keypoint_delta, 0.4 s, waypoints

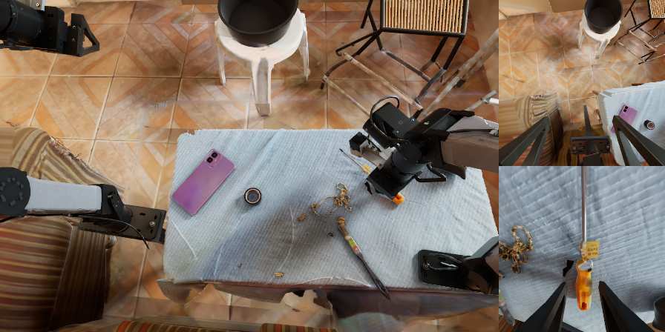R 256 689 216, 1 100 -1, 74 0 67, 46. L -374 410 425, 10 88 46, 98 -1 -20, 92. Camera 715, -8 93 37, 100 9 0

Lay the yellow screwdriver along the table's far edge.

R501506501495500499501500505 L500500500
